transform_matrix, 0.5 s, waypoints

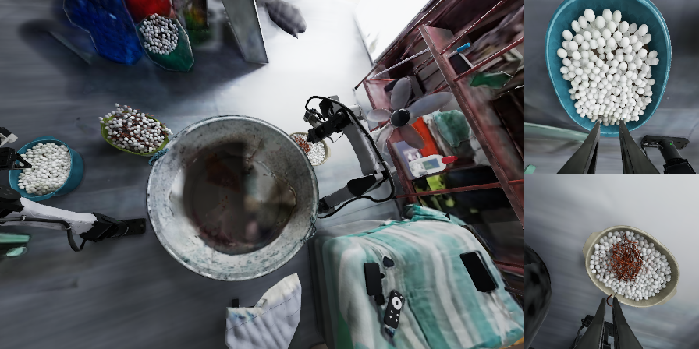R 332 -394 211, 14 10 -99, 40 -92 -3, 7. L 260 758 144, 0 1 -100, 9 -100 -1, 23. Camera 0 0 850, 24 -21 -95, -10 -98 19
right matrix: 0.908 0.395 0.140 0.332 0.384 -0.918 0.097 -0.394 0.167 -0.034 -0.985 0.211; gripper: 0.007
left matrix: 0.996 0.094 -0.002 0.260 0.094 -0.996 0.009 0.758 -0.001 -0.009 -1.000 0.144; gripper: 0.023

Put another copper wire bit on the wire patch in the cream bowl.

right matrix: 0.969 0.245 0.017 0.349 0.245 -0.969 0.010 -0.410 0.019 -0.006 -1.000 0.139; gripper: 0.005
left matrix: 0.996 0.086 -0.004 0.260 0.086 -0.996 0.001 0.758 -0.004 -0.001 -1.000 0.144
